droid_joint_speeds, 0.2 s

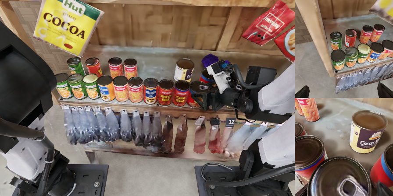R joints -11 89 13 40 -44 -27, 306 -173 59, 71 57 -42, 63 -78 0, 83. L joints 70 68 54 -72 62 85, 203 355 222, 84 -26 -48, -29 -96 1, 86. Camera -129 12 494, 67 1 -74, 2 -100 0

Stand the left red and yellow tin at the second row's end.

[0.09, 0.11, 0.07, 0.09, 0.11, 0.04, 0.09, 0.00, 0.00, 0.00, 0.00, 0.00, 0.00, 0.06]
